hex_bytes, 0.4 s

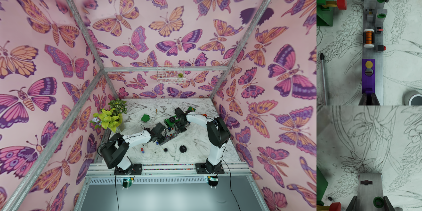R 168 839 397, -23 97 -12, 48 0 -88, 32. L 42 825 335, 44 87 24, 49 -1 -87, 7. Camera 889, 0 76 65, 100 0 0

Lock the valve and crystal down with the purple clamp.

8078157FE7E37F18285FB8447F37D07FE84080CC9B
